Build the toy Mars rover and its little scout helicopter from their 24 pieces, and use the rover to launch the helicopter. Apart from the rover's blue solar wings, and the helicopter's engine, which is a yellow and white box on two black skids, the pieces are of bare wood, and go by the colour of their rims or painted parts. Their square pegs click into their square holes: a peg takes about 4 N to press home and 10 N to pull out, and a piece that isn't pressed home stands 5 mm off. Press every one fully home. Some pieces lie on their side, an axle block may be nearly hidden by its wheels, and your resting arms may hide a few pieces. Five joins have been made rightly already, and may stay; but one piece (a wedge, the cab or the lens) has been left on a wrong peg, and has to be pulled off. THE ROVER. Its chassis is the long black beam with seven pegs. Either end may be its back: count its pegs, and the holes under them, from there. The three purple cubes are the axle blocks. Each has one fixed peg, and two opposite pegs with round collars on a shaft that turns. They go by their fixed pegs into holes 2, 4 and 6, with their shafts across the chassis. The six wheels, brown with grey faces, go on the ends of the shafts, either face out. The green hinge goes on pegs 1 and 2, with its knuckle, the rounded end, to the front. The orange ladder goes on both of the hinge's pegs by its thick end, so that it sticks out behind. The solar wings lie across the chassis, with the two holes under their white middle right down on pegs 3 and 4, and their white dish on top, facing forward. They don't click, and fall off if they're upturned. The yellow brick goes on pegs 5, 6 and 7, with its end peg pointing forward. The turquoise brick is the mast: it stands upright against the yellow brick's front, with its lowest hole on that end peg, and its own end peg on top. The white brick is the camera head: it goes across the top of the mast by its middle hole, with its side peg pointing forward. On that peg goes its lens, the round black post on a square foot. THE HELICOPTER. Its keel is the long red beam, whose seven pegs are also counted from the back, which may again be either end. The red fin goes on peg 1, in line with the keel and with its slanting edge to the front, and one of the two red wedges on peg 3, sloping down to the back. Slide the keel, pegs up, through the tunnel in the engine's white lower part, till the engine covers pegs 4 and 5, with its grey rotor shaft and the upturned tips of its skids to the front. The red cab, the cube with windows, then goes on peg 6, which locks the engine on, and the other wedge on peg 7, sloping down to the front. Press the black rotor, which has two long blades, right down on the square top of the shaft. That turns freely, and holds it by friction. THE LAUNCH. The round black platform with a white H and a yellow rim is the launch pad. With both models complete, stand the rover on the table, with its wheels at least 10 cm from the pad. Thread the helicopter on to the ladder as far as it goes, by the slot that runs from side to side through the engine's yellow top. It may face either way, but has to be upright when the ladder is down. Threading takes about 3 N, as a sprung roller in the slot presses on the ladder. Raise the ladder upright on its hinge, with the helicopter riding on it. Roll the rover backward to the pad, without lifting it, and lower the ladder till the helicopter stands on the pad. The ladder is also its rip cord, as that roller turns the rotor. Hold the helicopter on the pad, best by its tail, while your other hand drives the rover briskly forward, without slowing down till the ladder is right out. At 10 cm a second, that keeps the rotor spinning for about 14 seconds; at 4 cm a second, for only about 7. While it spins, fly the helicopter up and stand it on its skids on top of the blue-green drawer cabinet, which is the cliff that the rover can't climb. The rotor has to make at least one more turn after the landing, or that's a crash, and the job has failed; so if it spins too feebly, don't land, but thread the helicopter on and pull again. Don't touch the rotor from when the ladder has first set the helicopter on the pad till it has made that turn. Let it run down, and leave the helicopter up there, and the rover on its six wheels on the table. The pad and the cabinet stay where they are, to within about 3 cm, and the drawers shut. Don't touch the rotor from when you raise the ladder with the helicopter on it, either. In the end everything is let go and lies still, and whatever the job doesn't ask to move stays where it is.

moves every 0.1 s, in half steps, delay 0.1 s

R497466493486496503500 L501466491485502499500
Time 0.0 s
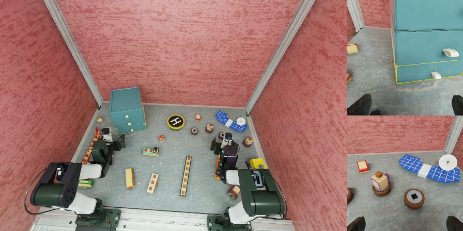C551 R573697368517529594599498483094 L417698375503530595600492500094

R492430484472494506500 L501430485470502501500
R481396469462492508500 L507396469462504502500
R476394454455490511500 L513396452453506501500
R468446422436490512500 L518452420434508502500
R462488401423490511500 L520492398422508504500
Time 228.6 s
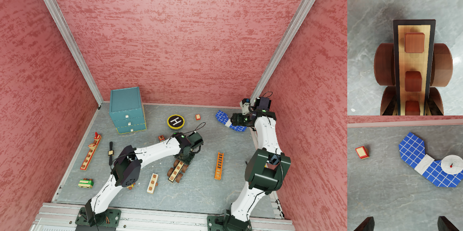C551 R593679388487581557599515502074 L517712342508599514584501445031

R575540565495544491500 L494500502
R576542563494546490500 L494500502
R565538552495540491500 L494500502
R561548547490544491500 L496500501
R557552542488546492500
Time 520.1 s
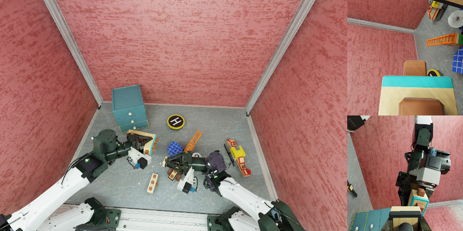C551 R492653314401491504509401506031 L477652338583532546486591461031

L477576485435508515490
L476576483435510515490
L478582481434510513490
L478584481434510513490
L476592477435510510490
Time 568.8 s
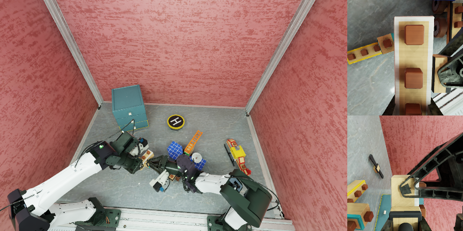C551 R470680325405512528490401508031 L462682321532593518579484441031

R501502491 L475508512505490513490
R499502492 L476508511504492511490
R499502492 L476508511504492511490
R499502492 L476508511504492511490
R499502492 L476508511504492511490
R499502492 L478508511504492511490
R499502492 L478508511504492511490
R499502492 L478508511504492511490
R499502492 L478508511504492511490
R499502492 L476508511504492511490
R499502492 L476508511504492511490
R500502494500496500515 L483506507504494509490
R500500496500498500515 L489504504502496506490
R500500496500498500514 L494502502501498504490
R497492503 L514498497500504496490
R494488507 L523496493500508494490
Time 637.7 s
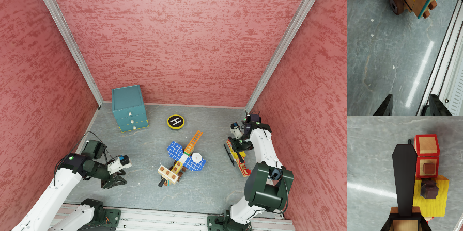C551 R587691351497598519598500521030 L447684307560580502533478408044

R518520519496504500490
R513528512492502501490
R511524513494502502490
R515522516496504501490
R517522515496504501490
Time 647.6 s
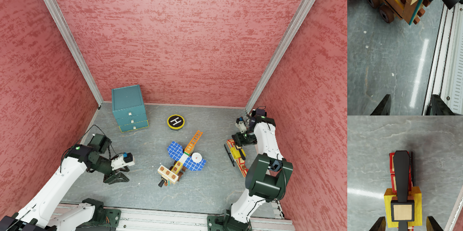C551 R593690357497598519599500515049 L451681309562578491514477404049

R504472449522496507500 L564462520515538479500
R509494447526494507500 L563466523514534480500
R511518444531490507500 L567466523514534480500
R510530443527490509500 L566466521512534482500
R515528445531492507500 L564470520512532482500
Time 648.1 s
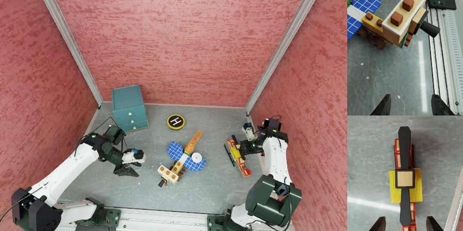C551 R595686343493594534599502515049 L464676313565573479488482402049

R514526454536488503500 L559472520512532482500
R514540441536488505500 L563472518512534480500
R509530462527488503500 L546478512509526484500
R506530470529486504500 L540480508509526484500
R504534473531486503500 L536478505509528484500
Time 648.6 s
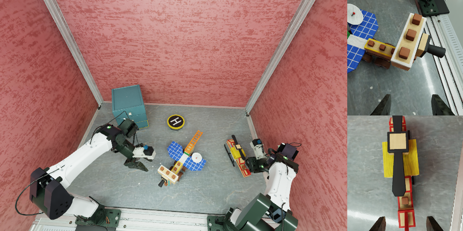C551 R599691331490586551599502515049 L474674318565570471470489405049

R504544460530488506500 L539478506507528484500
R503538464527488503500 L536482503505526485500
R497520486522486500500 L522484496502520489500
R493520492522486500500 L517484493502520489500
R491522493520490503500 L514484492503520490500
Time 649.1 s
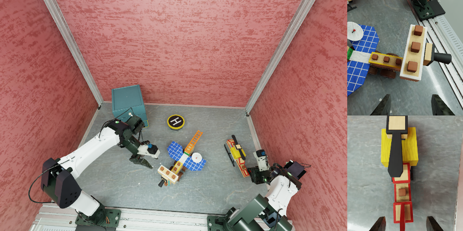C551 R601696324487577562598502518049 L479673320565568466458495410049

R493528488519492505500 L514486492503520490500
R492526490517492506500 L512488491501518491500
R493524494517492504500 L512488491501516491500
R491528493515494505500 L512488491499516492500
R490530491514494508500 L512488491499516492500
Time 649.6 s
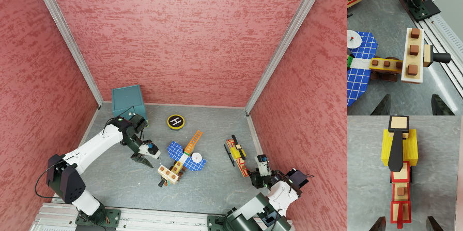C551 R602699322486570570598499521049 L481672321563567462450498414049

R490530491512496508500 L510488492499514492500
R489524494509496507500 L507488491499512492500
R486520497505496507500 L507488491497508493500
R486516497503496507500 L507488491498506494500
R488516496501498508500 L508488493496504495500
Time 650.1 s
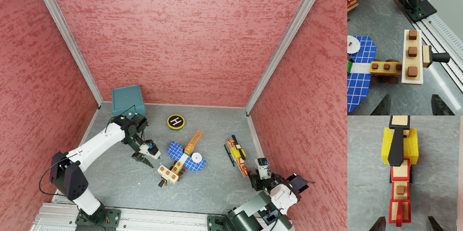C551 R602701321485566573598498522049 L481672321563566459445500416049

R485516495501498508500 L508488493496504495500
R487518494501498508500 L506490493496504495500
R490516495501498508500 L502494495
R492510497 L501498497
R496502500
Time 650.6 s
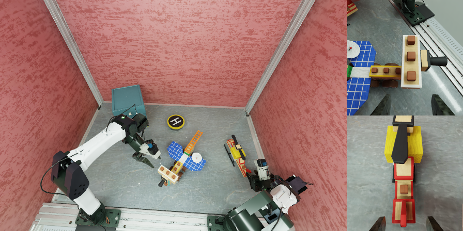C551 R601703321482565574597501523049 L482671320563564457443500418049

hold
hold
hold
R499506503 L506508498
R496512506 L509516495
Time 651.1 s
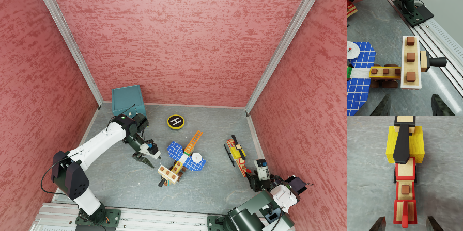C551 R601703321482565574597501523049 L482671320563564456443500418049

R497516510 L512522491
R498516511 L513530490
R499516513 L512530491
R499516513498504501500 L512528493
R501518514 L513526495
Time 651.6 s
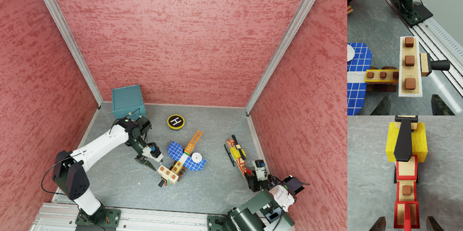C551 R600705322482564574597500523049 L485675318562564455442499419049

R503518514 L515524494
R506518515 L514522492
R505520513 L512522493
R505520513 L512522493506496498500
R505522513496504500500 L513520495506496498500
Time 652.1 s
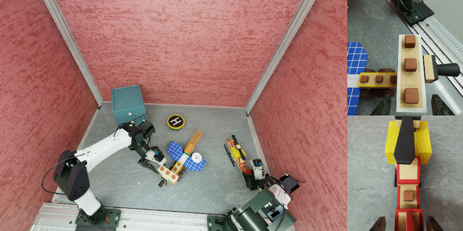C551 R599708324481563575597501523049 L488681316562564454442498419049

R507522512497504497500 L507512497506496498500
R507522512497504497500 L503502501506496498500
R508516510497504497500 L499498503506496498500
R509516512495504498500 L496498500504496499500
R509516512495504498500 L496498500
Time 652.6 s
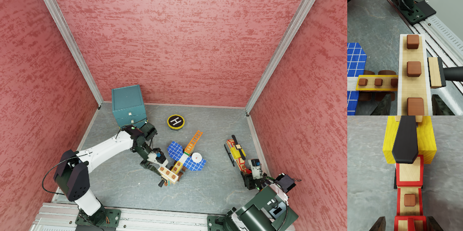C551 R598711326481563575597502523049 L489683315562564455442499419049

R505516509495504498500 L495498498
R505518509495504498500 L496496500
R505518509495504498500
R505516509495504498500
R507512506495504498500 L499504503
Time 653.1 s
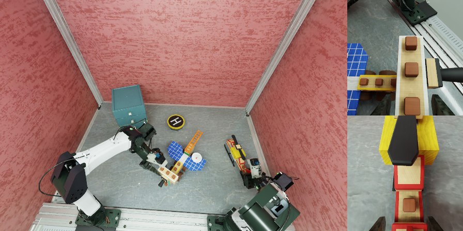C551 R598713327481563575597502523049 L489682315564564456443501418049

R508508503496504495500 L498504501
R508508503494504496500 L498504501
R507508502495504498500
R507506502495504498500
R507506502
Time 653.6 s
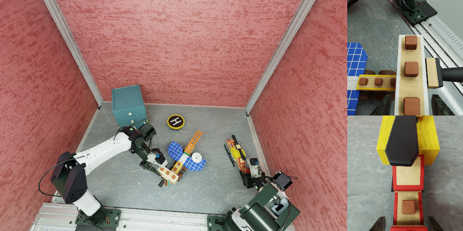C551 R598714328482564575597501523049 L489682315563564456443500418049

R504504500
hold
hold
R501498502500500500460 L499500503503500501460
R501498502500500500460 L501500502503500501460
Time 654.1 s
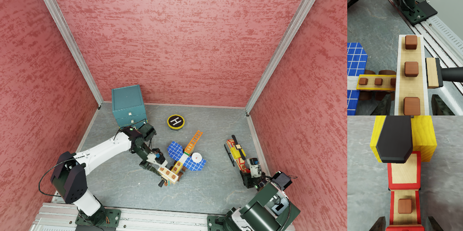C551 R599714328483565574598501521031 L489682315563564456443500418031

R498498501500500500470 L500500500503500501470
R500498500502500499470 L499500503501500502470
R500498500502500499470 L499500503501500502470
hold
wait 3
R498476501 L498480501
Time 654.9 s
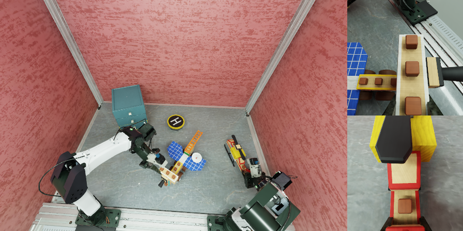C551 R599715328483565574598501521031 L489682315563564456443500418031

R498454501 L498460501
R485430512500484500490 L500442500
R474410532502466499490 L506428500
R458412551506460500490 L487424488499492492490
R438428556507460502490 L470424477498486488490
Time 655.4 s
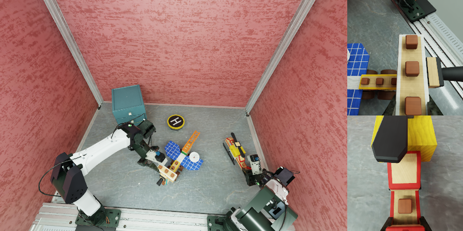C551 R597705331478567571595499530031 L486677315558569457445495417031

R423448551504464505490 L458418469500482483490
R425452555505468507490 L446426461502482478490
R437450563508474503490 L445440459505484474490
R441450570508478503490 L445456457505488474490
R442456572507480502490 L448476460503488475490
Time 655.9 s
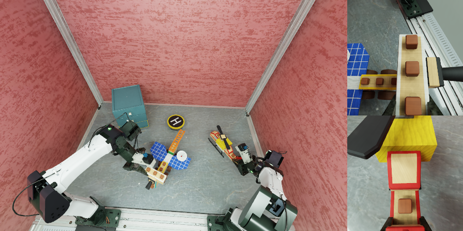C551 R582700340462567563587502550031 L473670309562571466457493410031

R445458575509482501490 L451490463505488474490
R447458579509484501490 L452498465509488473490
R446458581511484500490 L476500477511494472490
R445456586513484499490 L501500491513500472490
R445456586513484501490 L519504504514504471490
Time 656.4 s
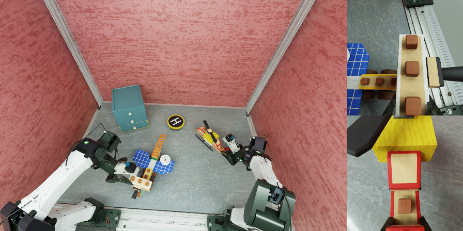C551 R568698350452568555578505562031 L458674301565571474472491405031

R443458586513486501490 L524506508511504472490
R443458584515486501490 L526504507509504473490
R439458586515484501490 L526498507505504474490
R439458586515484501490 L526490505503504475490
R437460587516482502490 L524486501502504478490
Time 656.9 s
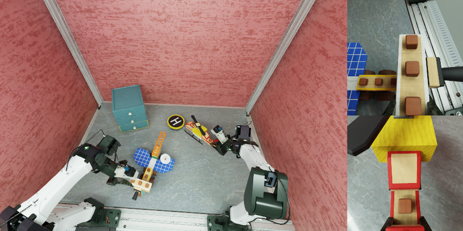C551 R554696364445569548569505572031 L458679302567571477471497404031

R436462585516482502490 L523482499500504478490
R434464584516480502490 L523482498500504478490
R431464582516480502490 L522480496498504479490
R428464579514478503490 L522480496498504479490
R426470574511476502490 L522480496498504479490
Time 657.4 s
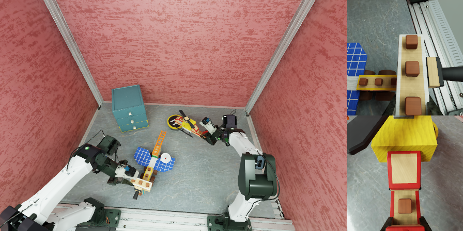C551 R542696375440568543561504579031 L459680302567571478471498404031

R424474570510474503490 L520480496498504479490
R427480561510472503490 L518478497499504481490
R448480542510478505490 L516480496500504483490
R451484530508472505490 L514482497499504486490
R454482524508470505490 L510486498500502489490
